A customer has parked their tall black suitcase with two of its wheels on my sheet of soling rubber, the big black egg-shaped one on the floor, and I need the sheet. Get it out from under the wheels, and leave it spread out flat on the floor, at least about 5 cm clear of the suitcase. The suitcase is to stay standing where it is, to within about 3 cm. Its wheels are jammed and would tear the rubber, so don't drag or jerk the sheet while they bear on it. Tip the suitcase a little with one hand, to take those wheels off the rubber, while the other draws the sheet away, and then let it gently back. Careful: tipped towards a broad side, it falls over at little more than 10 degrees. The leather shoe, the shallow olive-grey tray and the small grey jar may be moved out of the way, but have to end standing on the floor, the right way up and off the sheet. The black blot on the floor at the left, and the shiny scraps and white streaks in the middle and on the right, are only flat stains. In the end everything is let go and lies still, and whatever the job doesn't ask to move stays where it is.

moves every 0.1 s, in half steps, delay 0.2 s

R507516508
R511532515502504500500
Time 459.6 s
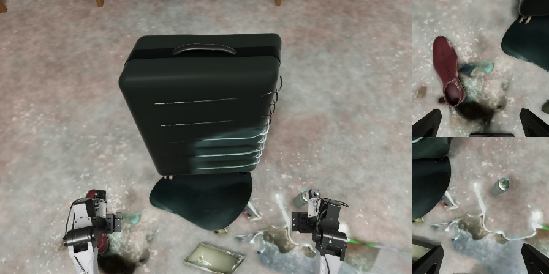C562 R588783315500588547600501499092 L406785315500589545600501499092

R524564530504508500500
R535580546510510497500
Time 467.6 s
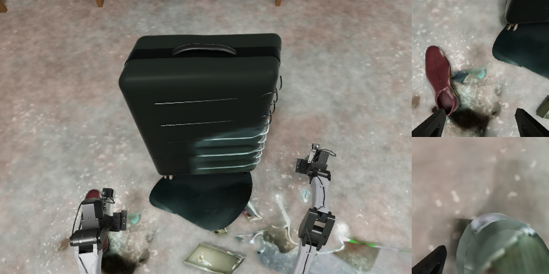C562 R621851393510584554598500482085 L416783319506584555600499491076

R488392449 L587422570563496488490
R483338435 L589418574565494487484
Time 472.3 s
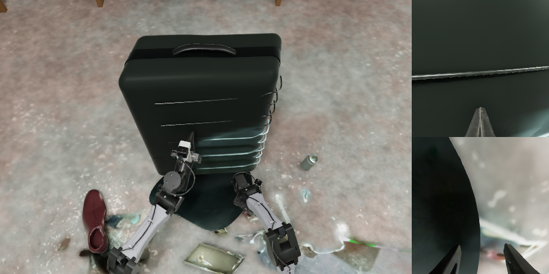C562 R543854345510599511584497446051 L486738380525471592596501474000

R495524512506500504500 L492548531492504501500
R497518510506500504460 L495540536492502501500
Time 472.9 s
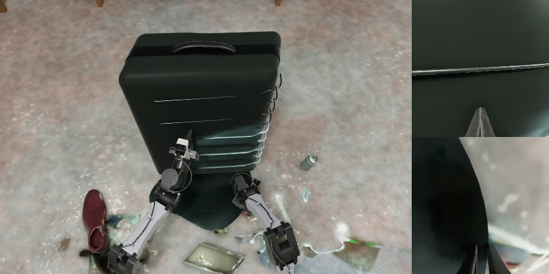C562 R542855346510599514584499446010 L485738384527468591596501472000

R502512502500498502491 L501528540484500503500
R500512502500498502491 L500534530484500503500
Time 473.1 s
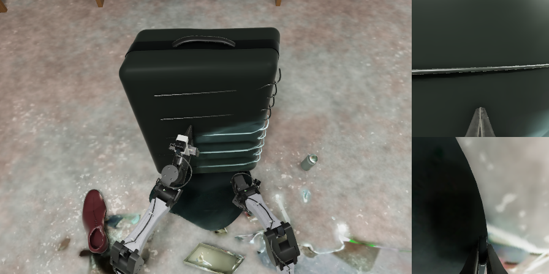C562 R542856346510599514584499446010 L485737387526467591596501472000

R502512502 L500536524484500503500
R502512502 L501538518486502503500
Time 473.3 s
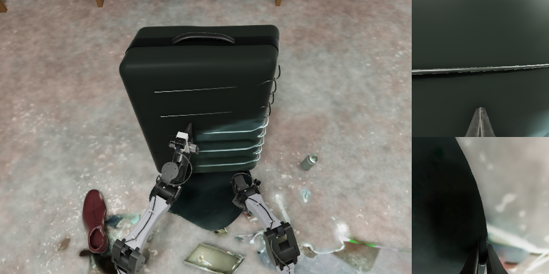C562 R542856346510599514584499446010 L485737389526468591596501473000

R502512502 L501538518486502503500
R500512502 L501538518486502503500
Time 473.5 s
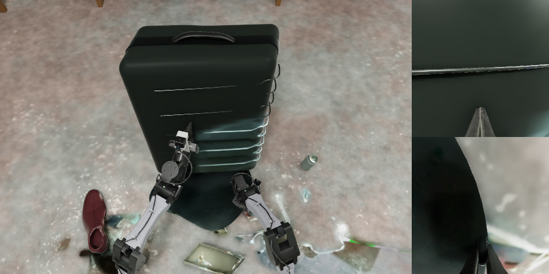C562 R542856346510599514584499446010 L485737389526468591596501473000

R500512502 L501538518486500503500
R500512502 L501536518486500503500
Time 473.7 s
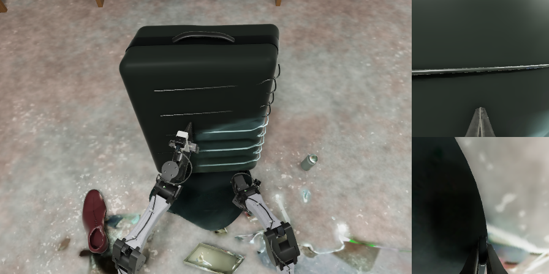C562 R542856346510599514584499446010 L485737389527468591596501472000

R500512502 L501536516488500505500
R500512502 L501536516488500505500
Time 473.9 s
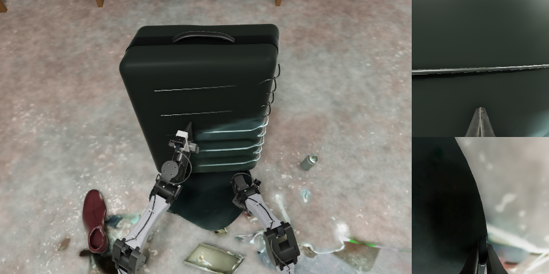C562 R542856346510599514584499445010 L485737389527468591596500472000

R502512502 L501536514490498505500
R502512502 L501534514490498505500
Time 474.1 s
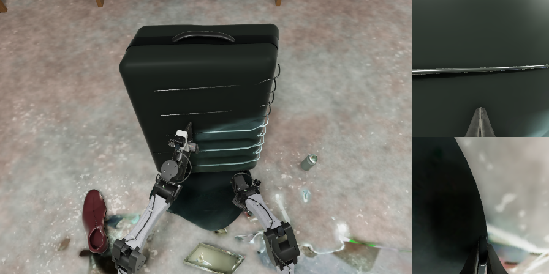C562 R542856346510599514584499445010 L485736389528469591596500471000

R502512502 L501532512490498505500
R512502497 L501532512492498505500
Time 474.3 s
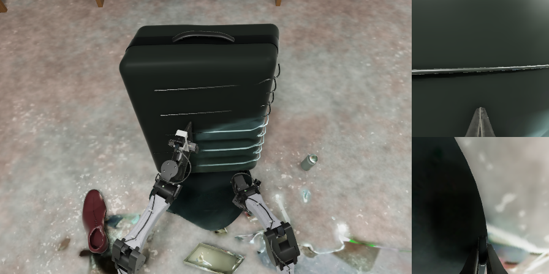C562 R542856346510599514584499445010 L485736389528469591596499471000

R524494494 L501530512492498505500
R545482485 L501530512492498505500
R568468475 L501530512492498505500
R602464461 L501530512492498505500
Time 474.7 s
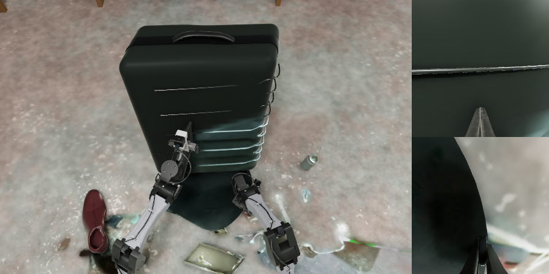C562 R542855346509599515584501445010 L485737389528469591596499471000

R637462446494496494491 L501530512492498505500
R670468432491496485491 L501530512492498505500
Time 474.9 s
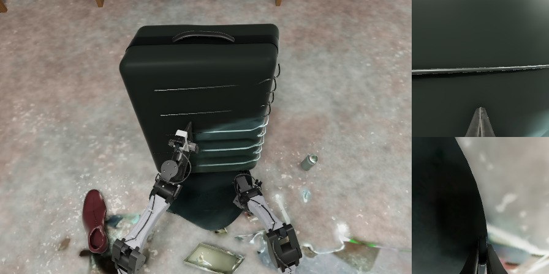C562 R543854346502598518584508446010 L485737389528469591596499471000

R695484416484498475491 L501530512492498505500
R698482412484498471491 L501530512492498505500
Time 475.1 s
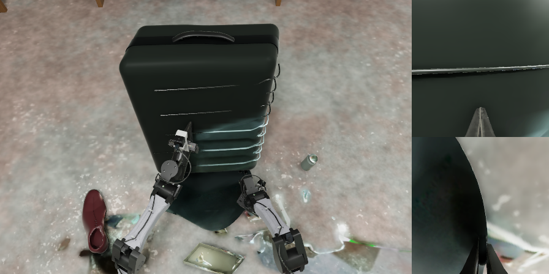C562 R548851344496598521583515447010 L485737389528469591596499471000

R690476414486498473491 L501532512492498505500
R685472417490498475491 L503530512492498505500
